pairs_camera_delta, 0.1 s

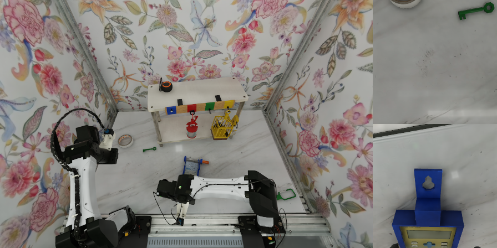R -9 339 756, 1 44 90, -99 -14 8, 55. L -332 151 728, 2 25 97, 100 1 -3, 23. Camera 878, -1 -64 -77

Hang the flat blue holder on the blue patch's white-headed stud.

R: position x=+9 y=-3 z=+3 rotation rx=+0.9 ry=+1.6 rz=-1.8 grip=+1 | L: position x=-3 y=+3 z=+0 rotation rx=-1.7 ry=-0.4 rz=-0.9 grip=+1
